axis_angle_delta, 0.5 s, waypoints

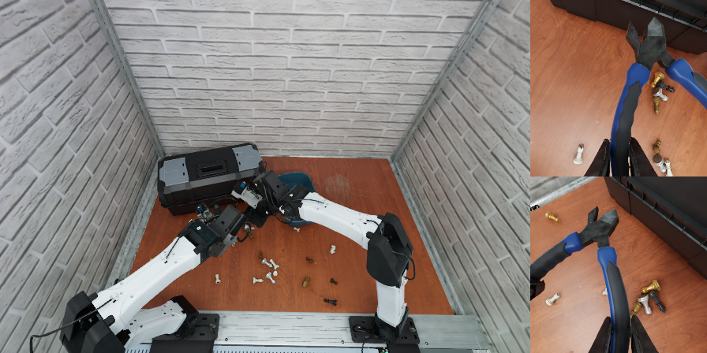R 305 132 163, 17 65 -74, 89 -42 -17, 18. L 231 211 159, 51 14 -85, 50 -85 16, 16. Camera -110 71 880, 63 0 -77, 1 -100 1

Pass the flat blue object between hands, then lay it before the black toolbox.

right position: -0.1 0.2 0.1; rotation: 0.21 0.02 0.98 0.5; gripper: 4.6
left position: -0.3 0.0 -0.1; rotation: -0.19 0.92 -0.35 0.5; gripper: 0.0
